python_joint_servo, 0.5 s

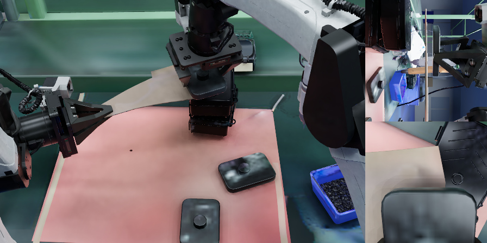R joints 37 125 127 -77 5 15, 389 13 168, 25 7 -97, 37 -93 2, 63. L joints 15 105 26 76 83 -88, 323 175 143, 39 -92 -1, 2 0 100, 3. Camera -249 1 704, 70 5 -71, 4 -100 -4
right.servo_j([0.644, 2.190, 2.213, -1.349, 0.092, 0.255])
right.gripper.move(0.063)
left.servo_j([0.268, 1.826, 0.449, 1.335, 1.442, -1.543])
left.gripper.move(0.003)

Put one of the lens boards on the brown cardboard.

right.servo_j([0.632, 2.217, 2.246, -1.339, 0.072, 0.235])
right.gripper.move(0.050)
left.servo_j([0.267, 1.826, 0.449, 1.322, 1.442, -1.541])
left.gripper.move(0.000)
